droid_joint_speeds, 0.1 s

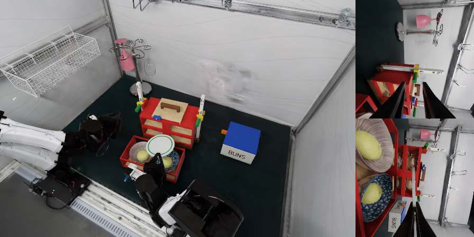R joints 76 81 13 60 54 -90, 199 -48 156, 92 38 -9, 3 15 99, 5. L joints -49 57 16 27 -57 -102, 279 201 193, 98 15 -13, 13 3 99, 34. Camera -134 -299 817, 61 30 -73, 44 -90 0

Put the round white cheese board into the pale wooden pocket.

[-0.15, 0.29, 0.12, 0.24, -0.16, -0.05, 1.00, 0.00, 0.00, 0.00, 0.00, 0.00, 0.00, 0.63]
